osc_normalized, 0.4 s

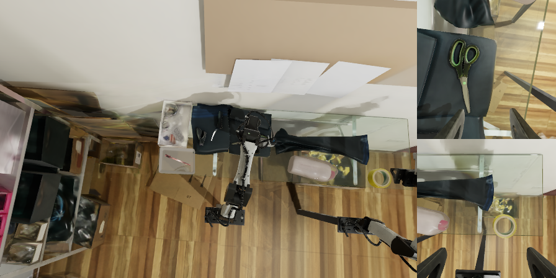R 268 -392 317, 47 2 -88, 2 -100 -1, 94. L 356 236 165, -2 -31 -95, -99 -11 6, 53. Camera 124 442 1499, 19 2 -98, 7 -100 0

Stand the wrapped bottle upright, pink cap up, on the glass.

[-0.001, 0.040, -0.039, -0.010, 0.003, 0.102, -1.00, -0.007, 0.003, -0.001, -0.001, 0.006, 0.000, -0.14]
